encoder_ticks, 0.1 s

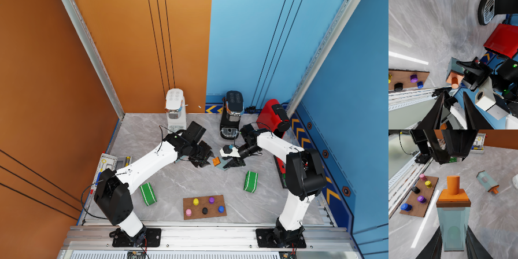R joints 16 108 78 -58 -53 -88, 298 -83 120, -20 77 -61, 97 25 1, 36. L joints -41 93 82 -45 21 -85, 274 -9 198, 16 -60 -78, 57 -60 57, 34. Camera -123 59 877, 64 1 -76, 1 -100 0
2228,3276,2937,1392,1450,1049,36,1582,3102,2984,1531,2283,1078,34

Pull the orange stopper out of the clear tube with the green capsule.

2228,3276,2937,1392,1450,1049,0,1578,3114,2972,1566,2282,1073,33
